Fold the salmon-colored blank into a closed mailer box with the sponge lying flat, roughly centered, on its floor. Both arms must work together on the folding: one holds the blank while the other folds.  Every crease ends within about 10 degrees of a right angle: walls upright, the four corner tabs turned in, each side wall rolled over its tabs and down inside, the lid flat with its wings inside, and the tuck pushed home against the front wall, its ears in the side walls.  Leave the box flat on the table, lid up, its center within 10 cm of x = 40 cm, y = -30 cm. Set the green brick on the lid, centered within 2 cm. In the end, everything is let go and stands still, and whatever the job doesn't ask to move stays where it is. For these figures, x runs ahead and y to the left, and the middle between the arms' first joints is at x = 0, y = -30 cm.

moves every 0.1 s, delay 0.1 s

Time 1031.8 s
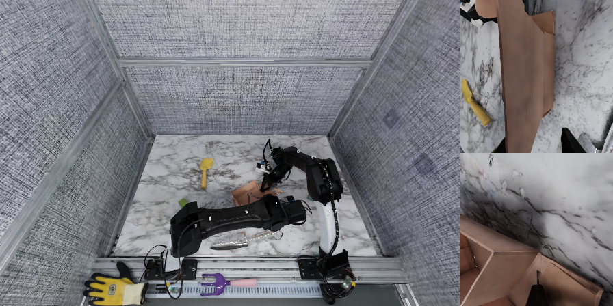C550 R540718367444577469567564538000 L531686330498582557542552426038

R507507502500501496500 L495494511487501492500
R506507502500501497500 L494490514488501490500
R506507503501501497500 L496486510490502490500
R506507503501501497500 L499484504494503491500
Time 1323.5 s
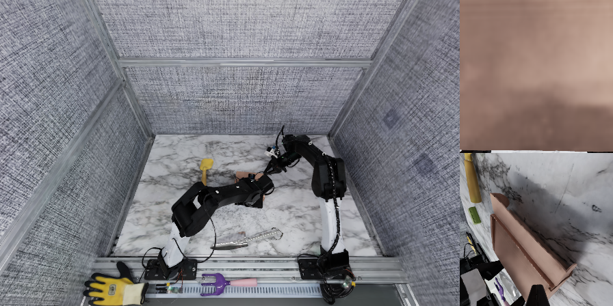C550 R543704383427566482565575513000 L522717352504595532599501486078

R479509505
R476510507501501500500
R484512508501500500500
R492514510502498501500
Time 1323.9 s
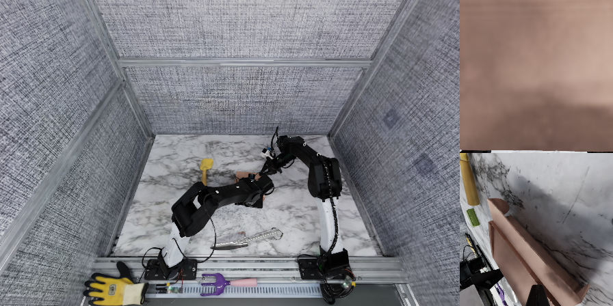C550 R536707384428567480565575513000 L522717352504595532599501486078

R498515508502495501500
R500515505502492501500
R501512500501490501500
R502510496501490500500
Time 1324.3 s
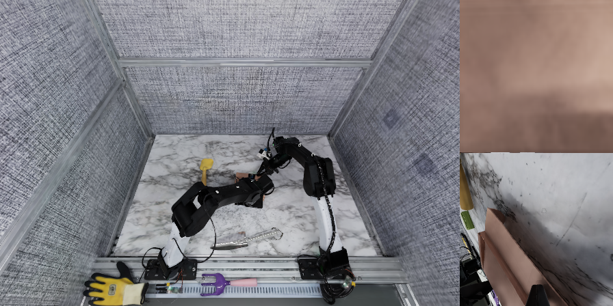C550 R535713387428566478564575517000 L522717352504595532599501486078

R503507494500492500500
R503507491500492499500
R502507491500492499500
R502508491500492499500
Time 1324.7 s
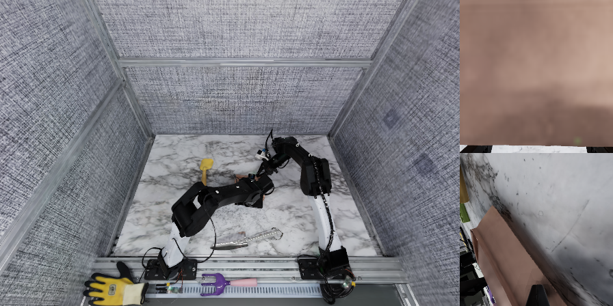C550 R535714386429565473562576522000 L522717352504595532599501486078

R502507489500491499500
R501507487500490498500
R501506488500492498500
R502505490500494498500
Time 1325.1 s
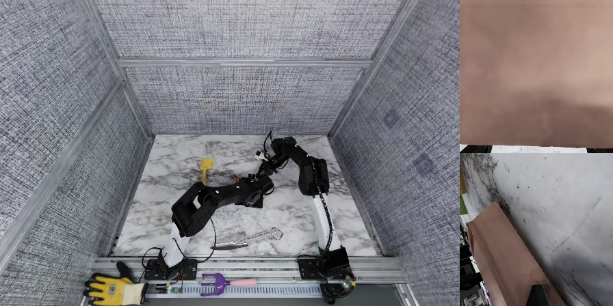C550 R535715384430565469559576526000 L522717352504595532599501486078

R503505492499496497500
R504505493499497497500
R504505494499497497500
R504505494499497497500
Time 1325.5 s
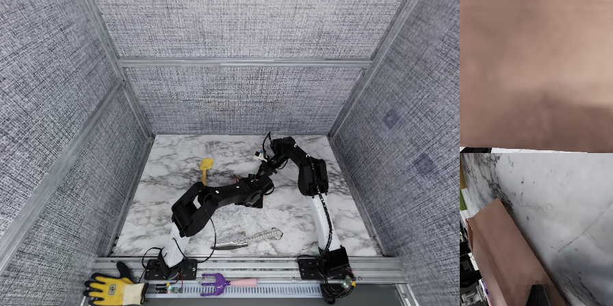C550 R535715384431565468558576528000 L522717352504595532599501486078

R504505495499498497500
R503504497499498497500
R502503498
R501502499
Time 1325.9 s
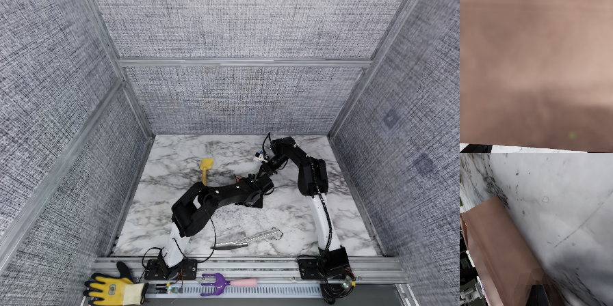C550 R536716383433566467560575528000 L522717352504595532599501486078

hold
hold
hold
R500500498
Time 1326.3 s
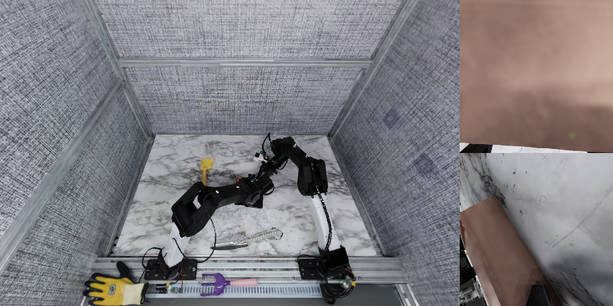C550 R536716383433566466560575529000 L522717352504595532599501486078

R499500496
R499500495
R499500494
R499498492
R499496492
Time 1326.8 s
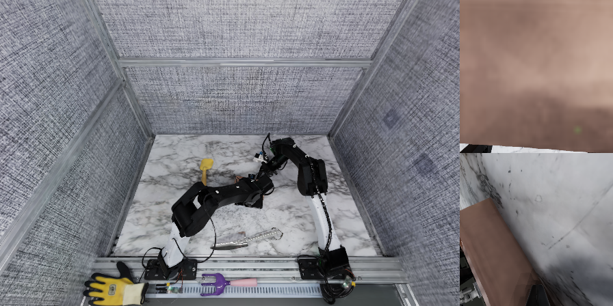C550 R536719381434566465560575527000 L522717352503595531599501486078

R498491498
R499491501503501501500
R499491501504501501500
R499491501504501500500
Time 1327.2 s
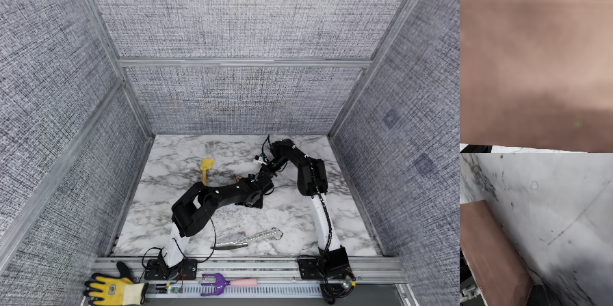C550 R536719380433565464560576526000 L522717352503595531599501486078

R499491501503501500500
R499491502
R499491502
R499491501
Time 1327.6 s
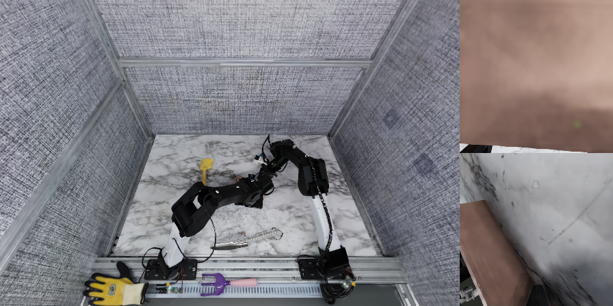C550 R536719380434567465561575527000 L522717352503595531599501486078

R499492501
R499492501
R499495501
R499498501
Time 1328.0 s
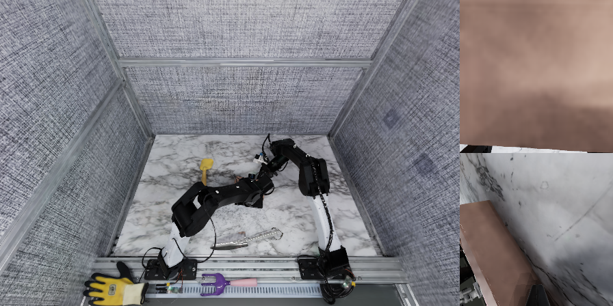C550 R536717380434567467561574528000 L522717352504595532599501486078

hold
hold
R505497505
R510495509
R518495509500507503500
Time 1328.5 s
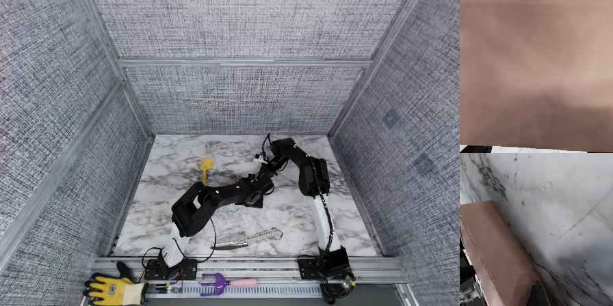C550 R535714381434567467561574529000 L522717352504594533599501486078

R525502506499513504500
R532508501497521504500
R531499508502525505500
R525492509505526506500
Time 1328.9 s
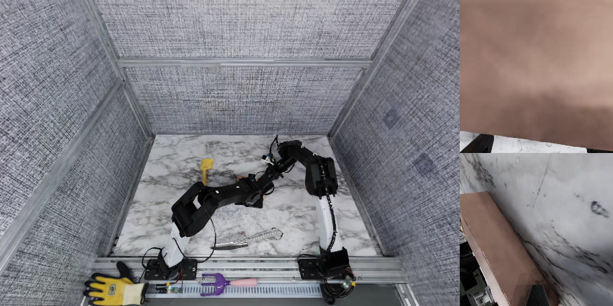C550 R545715378428564473564576513000 L522717352504595532599501486078

R522491513507526507500
R518494510507526507500
R515496509507524506500
R512497510507520505500
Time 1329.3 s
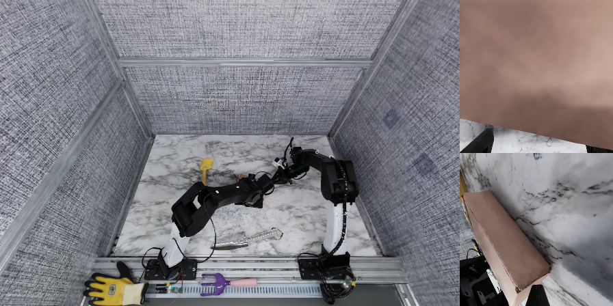C550 R551713373422562491563578496000 L522717352504595532599501486078

R510495514508515505500
R509496514508511504500
R508497510506509503500
R508497508506507503500
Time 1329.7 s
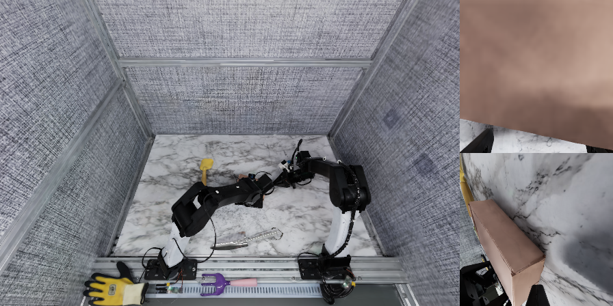C550 R554712372421561503560579490000 L522717352504595532599501486078

R508497507506506503500
R508497506506506503500
R508497505505505502500
R506498507505504502500
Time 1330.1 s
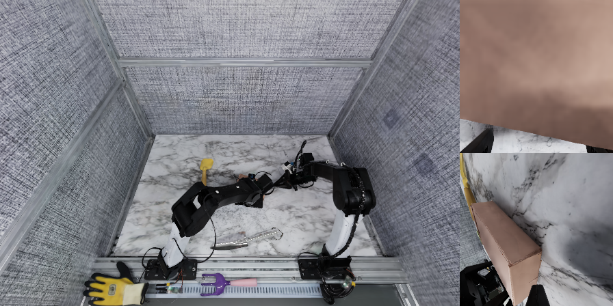C550 R556712370420560507559580487000 L522717352504595532599501486078

R504498510506503502500
R503499510506502502500
R503499509505501502500
R503499509505501502500
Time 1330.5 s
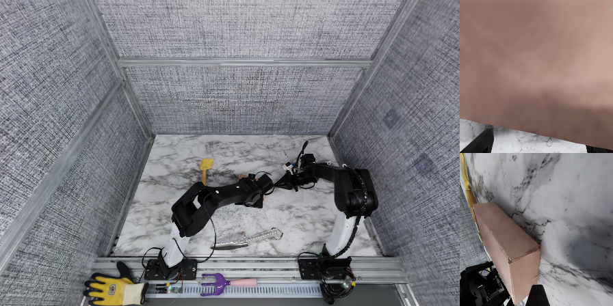C550 R556711371420560508559580486000 L522717352504595532599501486078

R503499509505501501500
R503499508505501501500
R501500505503500501500
R500501503
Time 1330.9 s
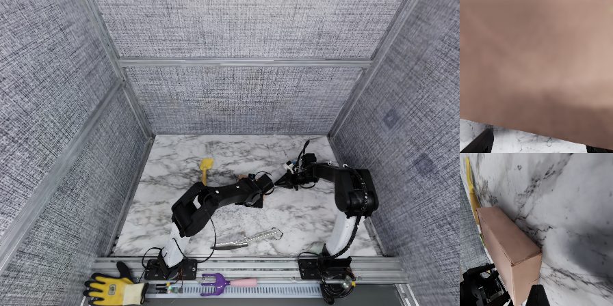C550 R557711373420559512558581489000 L522717352504595532599501486078

R500501501
hold
hold
R500502500
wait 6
R498501514500497499500 L500500501500503500500
R495501528500493498500 L500500502500506500500
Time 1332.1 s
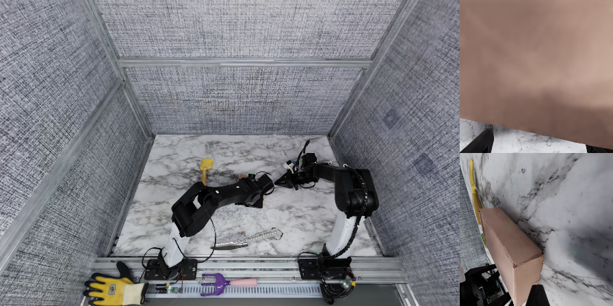C550 R557711374419558511557581490000 L522717352504595532599501486078

R488501534500488496500 L500500503500509500500
R483501526499484495500 L500499504501511500500
R473504510497480493500 L501499505501512500500
R466507500496477492500 L501499504501513499500
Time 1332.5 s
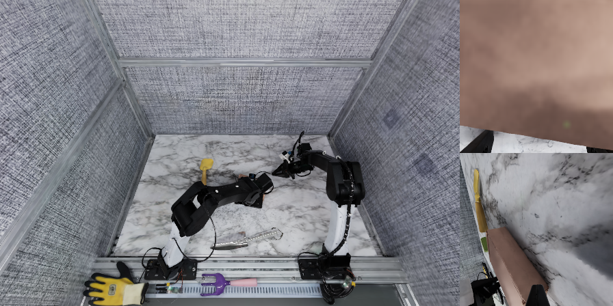C550 R553709389419559504559581501000 L522717353506595531598501479078

R462510495495476490500 L501499504501514499500
R465510493495477490500 L500499503501513499500
R477509490495483491500 L500498503502511499500
R483509486494490492500 L501497502502508499500
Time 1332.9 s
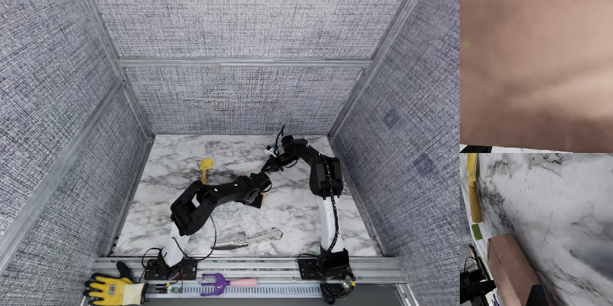C550 R539711392423563487561578517000 L522718354508595529595501470078

R487509486493495493500 L501496501502506499500
R486508490495498494500 L501495501502504499500
R486508493496499495500 L500495501502503498500
R487508491496500495500 L500495502502502498500
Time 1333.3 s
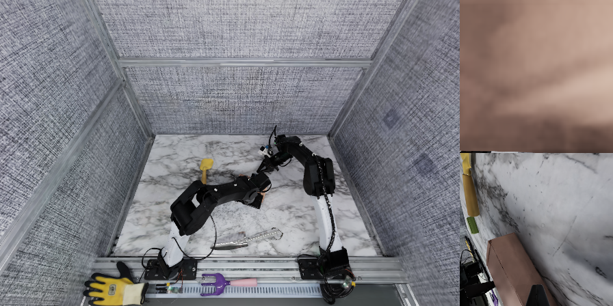C550 R535711390425564482562577517000 L522718353509595529594501466078

R489508493497500496500 L500496501
R492509494498501496500 L501497502
R494509492498501496500
R495508489497501496500
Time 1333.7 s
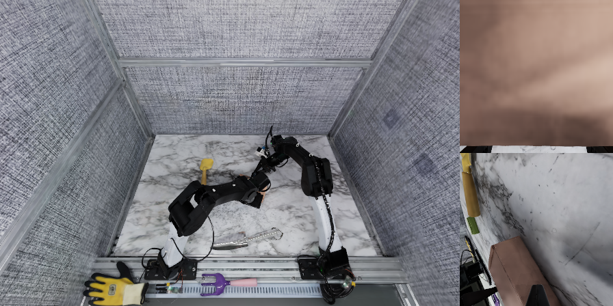C550 R532713389426564481562577516000 L523717354511595530594500465078

R494503489499500496500
R495498492500500497500
R497494495501500497500
R499490498502501497500
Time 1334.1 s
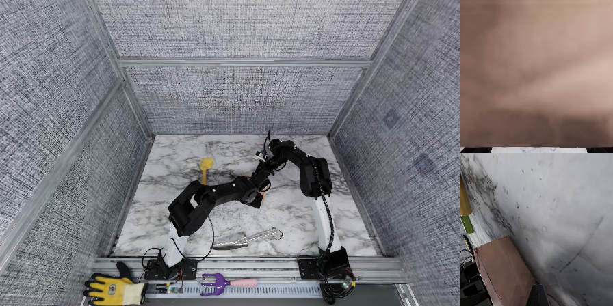C550 R530716386426564478563577514000 L522717354511595530594500465078

R500489498502501497500
R500489498502501497500
R500488498502501497500
R499489499502500498500
